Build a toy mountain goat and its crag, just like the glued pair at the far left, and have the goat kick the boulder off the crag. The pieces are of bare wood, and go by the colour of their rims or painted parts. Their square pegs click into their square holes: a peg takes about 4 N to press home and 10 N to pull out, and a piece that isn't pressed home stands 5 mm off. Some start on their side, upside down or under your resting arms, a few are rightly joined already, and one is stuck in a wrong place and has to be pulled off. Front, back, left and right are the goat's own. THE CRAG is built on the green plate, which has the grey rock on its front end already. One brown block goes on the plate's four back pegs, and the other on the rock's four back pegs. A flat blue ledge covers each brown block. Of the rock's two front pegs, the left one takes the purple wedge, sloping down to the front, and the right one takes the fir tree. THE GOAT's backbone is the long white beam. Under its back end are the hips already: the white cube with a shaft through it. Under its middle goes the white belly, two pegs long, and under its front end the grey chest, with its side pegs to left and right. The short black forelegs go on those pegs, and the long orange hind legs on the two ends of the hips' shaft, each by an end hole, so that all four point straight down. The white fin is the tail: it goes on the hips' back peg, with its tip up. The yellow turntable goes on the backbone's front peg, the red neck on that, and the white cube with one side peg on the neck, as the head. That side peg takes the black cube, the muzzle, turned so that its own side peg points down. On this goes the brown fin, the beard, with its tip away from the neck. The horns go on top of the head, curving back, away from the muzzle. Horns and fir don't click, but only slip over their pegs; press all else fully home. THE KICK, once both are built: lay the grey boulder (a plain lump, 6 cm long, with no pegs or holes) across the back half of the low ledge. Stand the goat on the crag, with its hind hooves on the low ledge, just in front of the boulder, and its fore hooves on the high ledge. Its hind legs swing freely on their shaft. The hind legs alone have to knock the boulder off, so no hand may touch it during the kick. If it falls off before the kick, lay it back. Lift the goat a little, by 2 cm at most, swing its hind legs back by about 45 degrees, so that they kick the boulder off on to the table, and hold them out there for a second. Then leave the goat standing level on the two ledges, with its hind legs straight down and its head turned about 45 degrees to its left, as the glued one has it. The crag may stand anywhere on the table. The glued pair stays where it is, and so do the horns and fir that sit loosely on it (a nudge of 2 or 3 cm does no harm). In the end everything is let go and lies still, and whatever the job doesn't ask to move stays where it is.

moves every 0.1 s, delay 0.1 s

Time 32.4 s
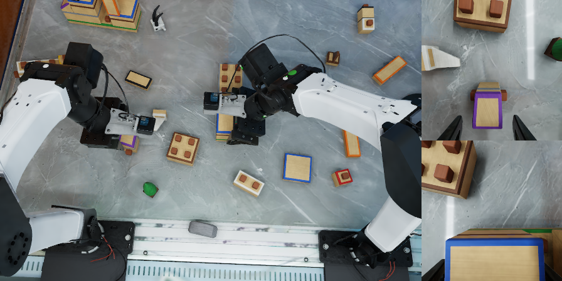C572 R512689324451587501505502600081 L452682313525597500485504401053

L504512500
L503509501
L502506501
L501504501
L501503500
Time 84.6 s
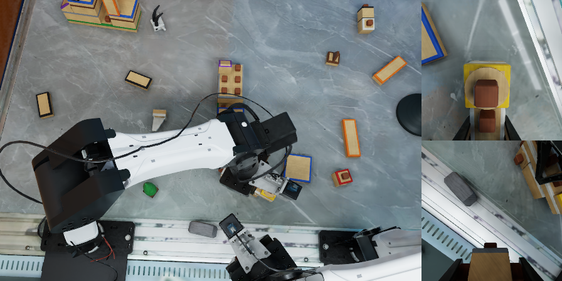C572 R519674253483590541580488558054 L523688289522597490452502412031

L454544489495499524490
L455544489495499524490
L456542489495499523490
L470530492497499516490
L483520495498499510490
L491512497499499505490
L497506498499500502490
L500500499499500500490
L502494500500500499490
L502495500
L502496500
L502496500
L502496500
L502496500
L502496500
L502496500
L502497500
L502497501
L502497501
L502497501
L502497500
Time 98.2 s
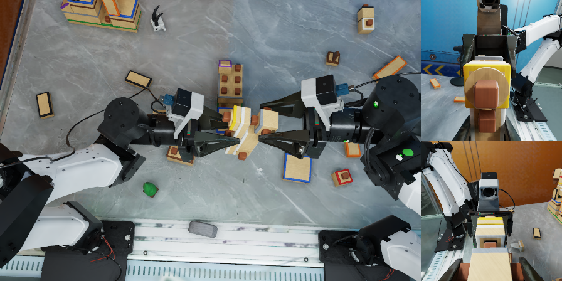C572 R522632304401508510511512599054 L513642302599491495494488401031

R495500501
R497499501
R498498501
R498498501
R498498500
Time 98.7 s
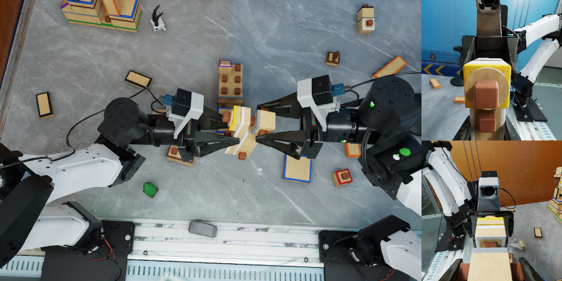C572 R521633304401508510511512599054 L513642302599491495494488401031

R499498500
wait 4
R494495500503500501490 L502505497498502502490
R488491499504499501490 L503509494496504503490
R487488498506498502490 L505514491494506505490
R491486498507498503490 L507519489491507507490
R496488498506499503490 L507519490491506507490
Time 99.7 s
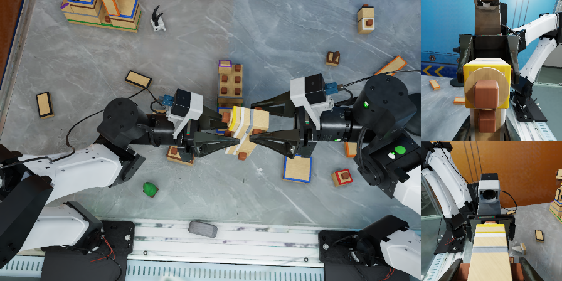C572 R518632304401508509510512599054 L513642302599491495494489401031

R496488497506499503490 L507519490491506507490
R498492499504499502490 L505514494494504505490
R499495500503500501490 L503510497495502503490
R500497500502500501490 L502507499497501502490
R500497500 L502506499497501502490
R503499500501501500490 L502505500498501502490
R505500500 L501504500498500501490
R508502500 L501502501499500501490
R510503500500501499490 L500501502499499500490
R508503499
R506503500
R505503500 L499501501
R505503500 L499501501
R505503500 L500501501
R505503500
R505503500
R505503500
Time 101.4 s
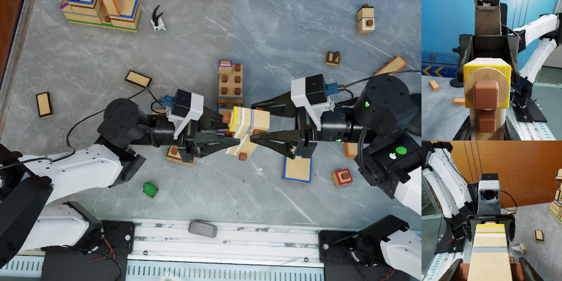C572 R518632304401508509510511599054 L513642301599490495494489401031

R504503501
R504503501 L499501501
R503503502 L499501502
R503503502 L499501502
R503503502 L499501502
R503503502 L499501502
R503503502 L499501502
R503503502 L499501502
R503503502 L498501502
R503503502 L499501502
R501502501 L499501502
R500500500500500500490 L499501502
R500500500500500500518 L499501503
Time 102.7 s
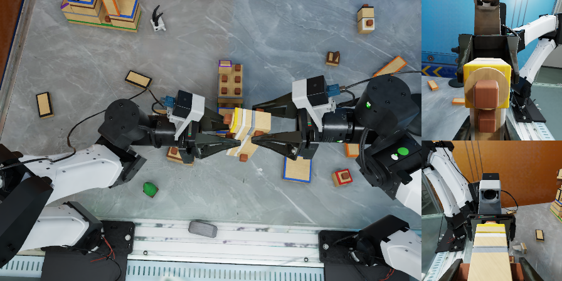C572 R519632303401508509510511599054 L513642301599490494493489401031

R500500500500500500518 L499501503
R500500500500500500516 L499501502
R499501499
R498502499 L501501499
R498502499
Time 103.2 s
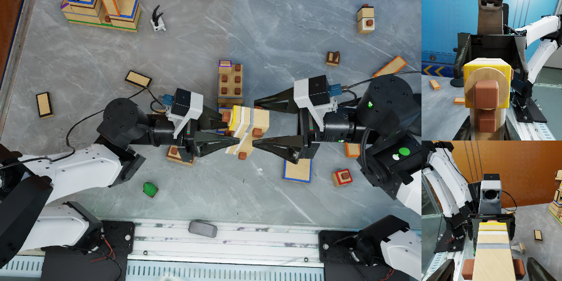C572 R519631303401508509510510599070 L513642302599490495494488401031

R506501499 L501500498
R513500499 L502499497501501500490
R519500499 L501499498
R521500496
R525502493
R529503493498497499500
R533500501497501499500
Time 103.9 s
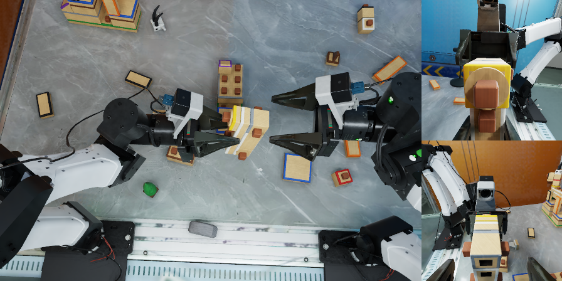C572 R529630305401508513514508599070 L513642302599490495494488401031

R534496508497505499500
R532491513497507500500
R531488516498509500500
R531488517498511500500
R529489517498511500500
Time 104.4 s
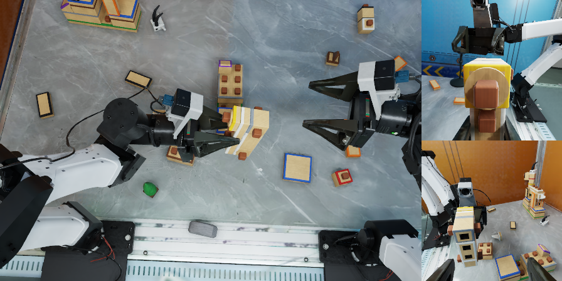C572 R543626312405509529530509595070 L513642302599490495494489401031

R530490517498512501500
R532490517497513501500
R531490516497512501500
R532488514498513501500 L505499506497499501490
R534488513498513501500 L510499512495498502490
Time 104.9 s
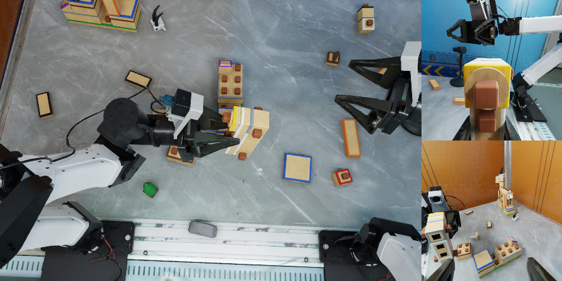C572 R558621320413509549549508587070 L513642302599491495494488401031

R532490511497513501500 L512498517494497502490
R531489508498512501500 L518502527489495504490
R529491506498511502500 L524509535484493507490
R526493505497510502500 L525511536483492508490
R521493503497508502500 L525513538481491509490
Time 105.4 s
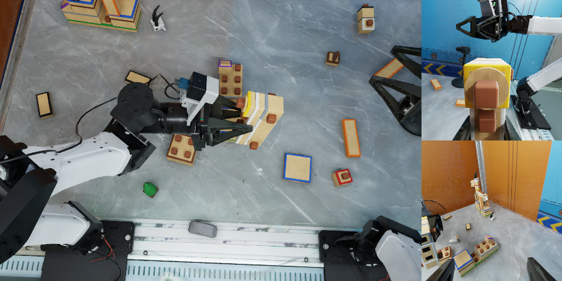C572 R572618324425509566567508574070 L521639309600494498497481402031

R518492502498506502500 L526516539480490510490
R515495502498505502500 L524518536481491510490
R509498501498502502500 L525520536480490511490
R502499499 L525523537479490513490
L521521531482491511490
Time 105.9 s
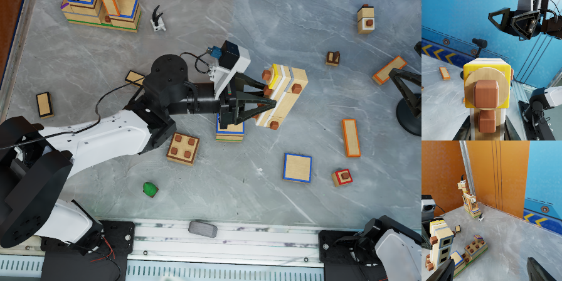C572 R577616325431509571572509569070 L531641321600506507509463407031

R499499498 L522524532482490512490
R499498498 L523527532480489514490
R499498498 L519524526483491512490
L519525526483490513490
L519530526482489515490
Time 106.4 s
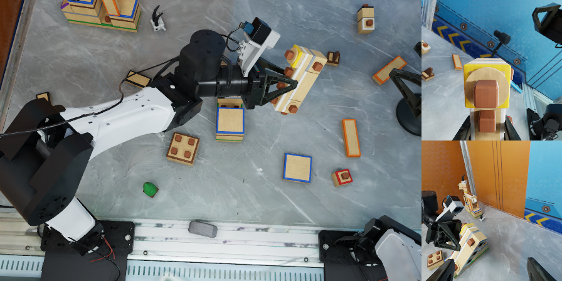C572 R577615324430509571571510569070 L540646331597521515524450416031

L523533528481488517490
L523536527480487519490
L518540522480486521490
L514541520480485522490
L509543516481485523490
